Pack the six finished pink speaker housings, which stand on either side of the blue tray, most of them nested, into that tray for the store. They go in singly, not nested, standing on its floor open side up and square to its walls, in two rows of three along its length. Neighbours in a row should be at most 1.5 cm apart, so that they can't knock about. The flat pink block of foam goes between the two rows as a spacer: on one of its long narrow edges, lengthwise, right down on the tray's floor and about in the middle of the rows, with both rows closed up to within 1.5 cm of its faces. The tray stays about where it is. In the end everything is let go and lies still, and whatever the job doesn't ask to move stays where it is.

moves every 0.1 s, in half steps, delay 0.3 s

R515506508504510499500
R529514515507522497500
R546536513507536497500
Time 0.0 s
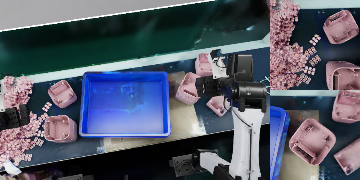C572 R565692323491589545598500519095 L394691294493589545599500516095

R558546508507546497500
R546530505509536498500
R548530507509538498500
R551536510509540498500
R548538507506538499500
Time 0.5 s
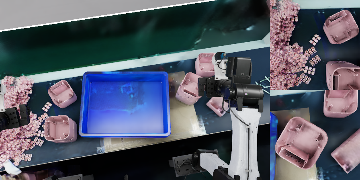C572 R570700323498590544600500505095 L394691294493589545599500516095

R552542506506540499500
R555542509509544498500
R550536506509538498500
R550540506507540497500
R553544509507540497500
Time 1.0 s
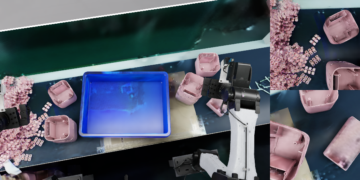C572 R578710324508590543598499483095 L394691294493589545599500516095

R552546508505540497500
R556552507503542497500
R560556508505546497500
R552550506503540497500
R550554504502540499500
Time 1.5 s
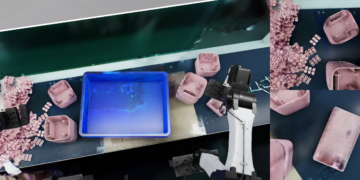C572 R587721323518590539592499460095 L394691294493589545599500516095

R546548505502536499500
R543550502502534499500
R535548500500528498500
R527540500500522498500
R522532501500518498500
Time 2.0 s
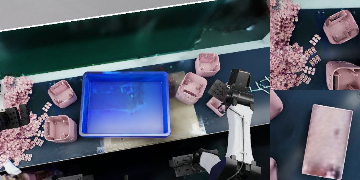C572 R595733323526591533580499440095 L394691294493589545599500516095

R518526500500514500500
R517522498500512500500
R513518497500510498500
R509518496499508498500
R505520497
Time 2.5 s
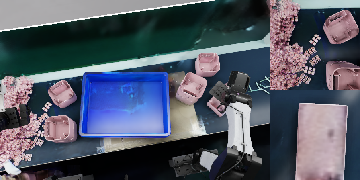C572 R599740323528591529574499432095 L394691294493589545599500516095

R505520497498504500500
R505524495
R505516497
R503512497
R502506499
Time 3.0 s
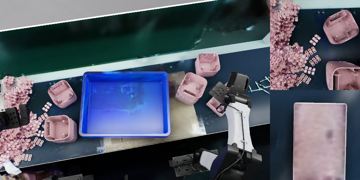C572 R599743323529591529572499431095 L394691294493589545599500516095

R503506497
R503506497
R503506497
R503506495
R503504495
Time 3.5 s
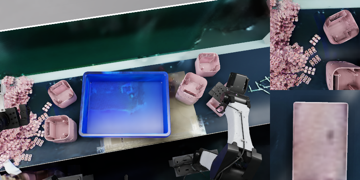C572 R600745323529591529572499430095 L394691294493589545599500516095

R503502497
hold
hold
hold
hold
R502506500
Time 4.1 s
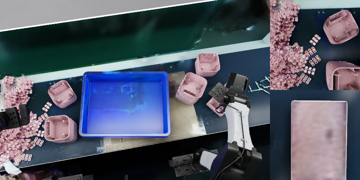C572 R600745323529592528571499430095 L394691294493589545599500516095

R501512502
R501510502
R501512502
R501512502
R501512502
R502514500
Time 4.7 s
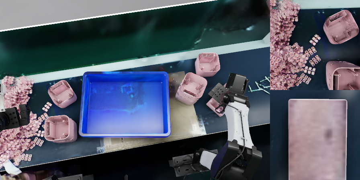C572 R600747323529592527571498430095 L394691294493589545599500516095

R503514503
R503512503
R501512504
R501514504
R501512504
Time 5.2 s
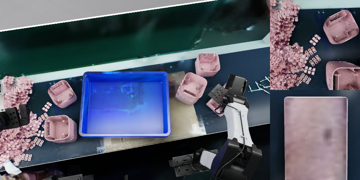C572 R601750322529592527570498429095 L394691294493589545599500516095

R501514502
R501512504
R501510504
R499508504
R499504504
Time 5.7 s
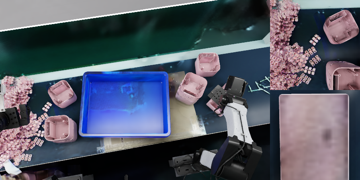C572 R601752322530592527570498428094 L394691294493589545599500516095

R499502504
hold
hold
hold
hold
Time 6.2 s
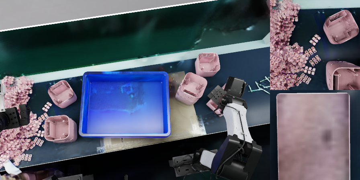C572 R601754322530592527570499428094 L394691294493589545599500516095

hold
hold
R497506503
R499512506502500500500
R501512506
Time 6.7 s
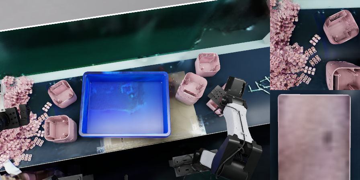C572 R601754322530591528571498429094 L394691294493589545599500516095

R499512504
R501512506
R501512506
R499514504
R499514504
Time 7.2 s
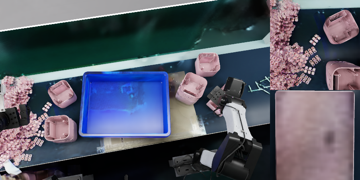C572 R601756323530592527571498429094 L394691294493589545599500516095

R499512504
R499514504
R500514502
R498512501
R500510502
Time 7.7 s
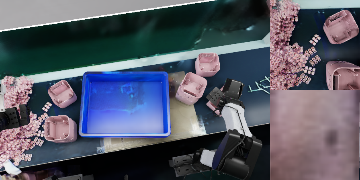C572 R601759322530592527571498429094 L394691294493589545599500516095

R499506504502502500500
R499502504
R499500504
hold
hold
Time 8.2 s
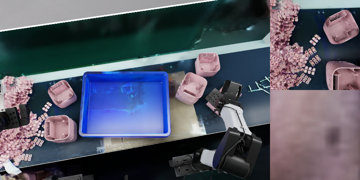C572 R601762322530592527571498429094 L394691294493589545599500516095

hold
R500498502500500500460 L511502505499502496482
R500498502500500500460 L521504507498504491482
R496480493495500503460 L536504513499508487490
R490460481490500506460 L549506518497512485500
R488430483492500506460 L559506520498516483500
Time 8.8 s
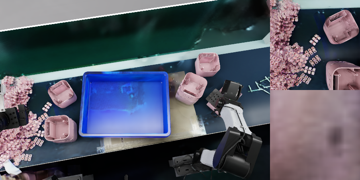C572 R601762322530591527571498429087 L394691294493589545599500516082

R487408487498498508460 L563506521498516481500
R490398491504498507490 L561504519498514481500
R486400490506498508490 L561502519498514481500
R480404487504498507490 L561502521498514481500
R478402487504498507490 L560500523498516481500
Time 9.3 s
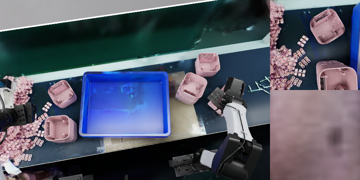C572 R600753321527593526571499430086 L402692297502590544600494507077

R482422488504498507490 L547498517499512485500
R476422488506500508490 L549494518501512486500
R468420488508500508490 L553494519502512484500
R461406493512500509490 L560496524500516482500
R466418496513498505490 L548496524502512484500
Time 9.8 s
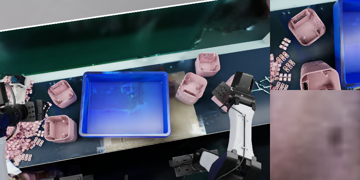C572 R598737322524592531571504430086 L411694300513590542599487498077

R458422494517498506490 L550496524502512484500
R451426490517500508490 L555494521502514484500
R442416492520500509490 L564496523500516482500
R430420494525502508490 L570498527498518481500
R420434489527502506490 L574498528499520479500
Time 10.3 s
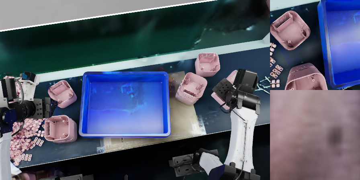C572 R593724322521591537571512431086 L420695303522589540598481490077

R428454485521504505490 L566494524501518480500
R431468486521508505490 L564494523501516480500
R433482488521510507490 L565492522501516480500
R429488489523508507490 L568492524501518480500
R427482495527508508490 L569494522499518479500
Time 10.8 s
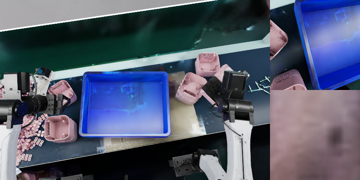C572 R577712322515585550573525436086 L431696307533588534594472479077

R428476499529508509490 L567494522498518481500
R427474503531508509490 L567494520498518481500
R455478506525510506490 L552492516500514484500
R457480506525512506490 L550494514500512484500
R451480507525510508490 L552494514498514483500
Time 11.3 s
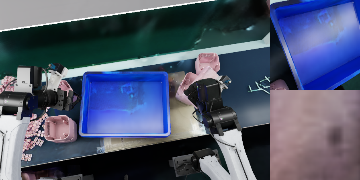C572 R559712319507581558574535442086 L441697311544585529589465470077

R431482506527504508490 L561494519498516481500
R445484507523506507490 L554494517498514483500
R445484507522508509490 L554496515498516483500
R441482507524506510490 L554492513498516483500
R427480503526502510490 L562492515500518482500
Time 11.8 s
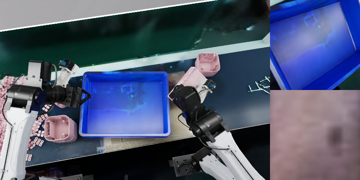C572 R544711318501575566573544448086 L450698313551582525583459463077

R443480505524504510490 L553494512500516484500
R445478507524506512490 L553496512498516483500
R439476506526506512490 L554494515498516483500
R425474503526502512490 L560496516500518484500
R439476504524504512490 L551496510499518485500
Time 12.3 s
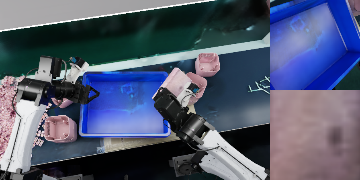C572 R529711317495569572572552455086 L458699316558579519578453458077

R441472507523504514490 L549496510499516485500
R437466508525504516490 L549496512499516485500
R421464504526502519490 L555498511498518483500
R435464505525502516490 L550498508497516485500
R434466503523502518490 L548500507497516485500
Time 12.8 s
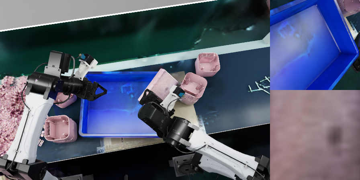C572 R515711315488563577571560462086 L465700319563576514572449453077

R432470502523502518490 L546500507499514485500
R418480497521500517490 L549498510499516485500
R433480498519500515490 L544498506499514487500
R440494500518500512490 L547502509499514487500
R446504502516500512490 L550506506499514487500
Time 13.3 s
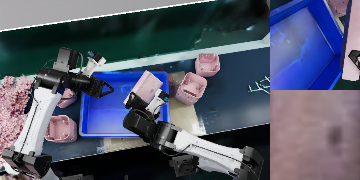C572 R500713313481556581569566470086 L472702321568573509566445449077

R451516499514500510490 L550504506499514487500
R467524498511500505490 L552510508497512487500
R483522502511502505490 L553514509497512487500
R492502506511504507490 L550522506496510489500
R497490505509504504490 L549528501494508490500
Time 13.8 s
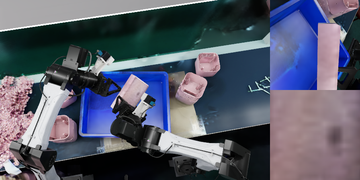C572 R488719311476552582568569476086 L479704323571570504561442445077

R499484504509504504490 L542526496496504493500
R501484504508504502490 L537528492495502495500
R503484503508504500490 L531528491493502494500
R505486503508504500490 L526518494497500495500
R503488503506504499490 L521508497
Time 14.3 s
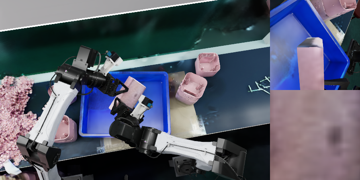C572 R486723312474551582566571477086 L486708324573569502557441443077

R501490502 L518506494
R502494500 L518502494
R500496500 L516500492
L514498491
L514496491
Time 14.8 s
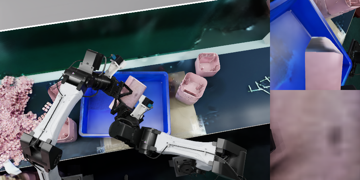C572 R486721312476548584566572478086 L489714323573568500557440444077

L512494493
L510490492500502498500
L508488492
L506488493
L506488493
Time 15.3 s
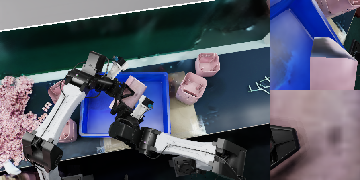C572 R486721312476548585566572478086 L491716323573568500557439445077

L506488493
L506488493
L506488493
L503488495
L501488496
L501490496
